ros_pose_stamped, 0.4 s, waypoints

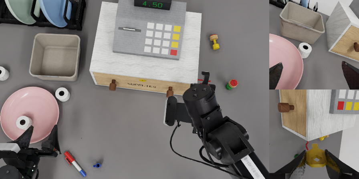R 363 -167 226, 66 -5 -75, 75 0 66, 28. L 242 270 127, 93 -13 -35, 2 -92 40, 86. Camera 160 5 907, 28 0 -96, 6 -100 2
right_pose: {position: {x: 0.3635, y: -0.1667, z: 0.2259}, orientation: {x: 0.668, y: 0.655, z: 0.236, w: 0.265}}
right_gripper: {position: 0.0279}
left_pose: {position: {x: 0.2416, y: 0.2702, z: 0.1267}, orientation: {x: 0.813, y: 0.121, z: 0.545, w: 0.162}}
left_gripper: {position: 0.0858}

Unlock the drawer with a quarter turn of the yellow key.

right_pose: {position: {x: 0.3291, y: -0.0757, z: 0.1663}, orientation: {x: 0.593, y: 0.562, z: 0.395, w: 0.421}}
right_gripper: {position: 0.0000}
left_pose: {position: {x: 0.2416, y: 0.2703, z: 0.1269}, orientation: {x: 0.813, y: 0.121, z: 0.545, w: 0.162}}
